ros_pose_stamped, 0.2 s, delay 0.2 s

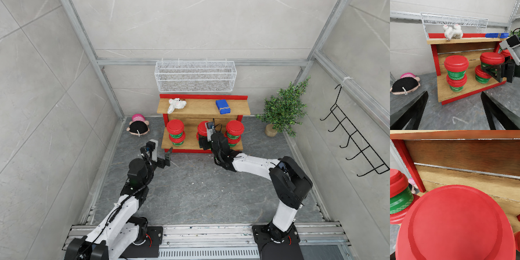R 441 -6 182, 91 30 -29, 32 -95 2, 76. L 327 212 229, 93 -35 -6, -35 -94 -1, 94. Camera -118 64 879, 64 -1 -77, -1 -100 0
right_pose: {position: {x: 0.4413, y: -0.0063, z: 0.1821}, orientation: {x: -0.792, y: -0.136, z: -0.588, w: 0.088}}
right_gripper: {position: 0.0756}
left_pose: {position: {x: 0.3268, y: 0.2119, z: 0.2288}, orientation: {x: 0.715, y: -0.135, z: 0.676, w: 0.118}}
left_gripper: {position: 0.0937}

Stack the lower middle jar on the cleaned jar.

right_pose: {position: {x: 0.4478, y: -0.0014, z: 0.1947}, orientation: {x: -0.780, y: -0.130, z: -0.604, w: 0.097}}
right_gripper: {position: 0.0343}
left_pose: {position: {x: 0.3226, y: 0.2104, z: 0.1895}, orientation: {x: 0.755, y: -0.143, z: 0.628, w: 0.123}}
left_gripper: {position: 0.0941}
